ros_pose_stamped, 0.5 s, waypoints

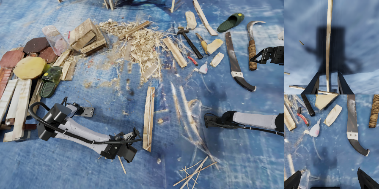R 273 -538 303, 45 1 -89, -2 -100 -2, 92. L -167 139 14, 0 1 -100, -82 -58 -1, 28. Camera -82 -2 722, 32 7 -94, 8 -100 -4
right_pose: {position: {x: 0.2728, y: -0.5384, z: 0.3027}, orientation: {x: -0.973, y: 0.015, z: -0.232, w: 0.009}}
right_gripper: {position: 0.0918}
left_pose: {position: {x: -0.1675, y: 0.1394, z: 0.0135}, orientation: {x: -0.888, y: 0.460, z: 0.005, w: 0.006}}
left_gripper: {position: 0.0275}

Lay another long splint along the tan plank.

right_pose: {position: {x: 0.2729, y: -0.5384, z: 0.3029}, orientation: {x: -0.972, y: 0.015, z: -0.232, w: 0.009}}
left_pose: {position: {x: -0.1674, y: 0.1393, z: 0.0125}, orientation: {x: -0.886, y: 0.463, z: 0.005, w: 0.006}}
left_gripper: {position: 0.0000}
